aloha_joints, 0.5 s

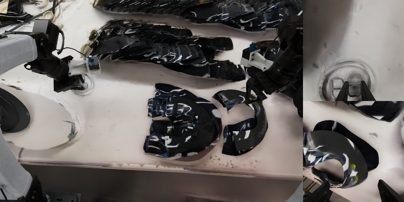R joints 0 119 97 -76 -7 -36, 363 -275 79, -15 13 -98, 56 -80 -19, 79. L joints 4 113 70 -43 21 78, 366 269 20, 11 -35 -93, -96 -27 -1, 22. Camera 18 13 723, 41 3 -91, 11 -99 2
[0.078, 1.965, 1.223, -0.745, 0.363, 1.353, 0.24, 0.005, 2.083, 1.685, -1.327, -0.128, -0.624, 0.83]

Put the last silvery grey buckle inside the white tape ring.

[0.078, 1.965, 1.223, -0.745, 0.363, 1.353, 0.21, 0.005, 2.085, 1.684, -1.335, -0.128, -0.626, 0.83]
